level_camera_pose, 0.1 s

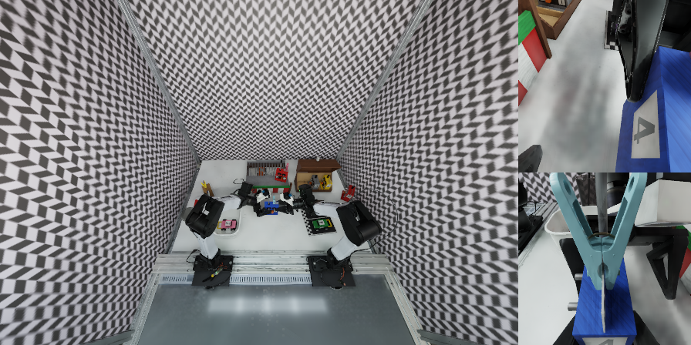R 97 782 383, -95 30 2, 3 2 100, 34. L 45 819 412, 86 51 5, 14 -14 -98, 105. Camera 896, -1 77 63, 100 1 0
R524696346405530502503502600034 L511705353586551505514486402105

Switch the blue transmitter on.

R523695345404528500500501600000 L502702351587549503510488401105
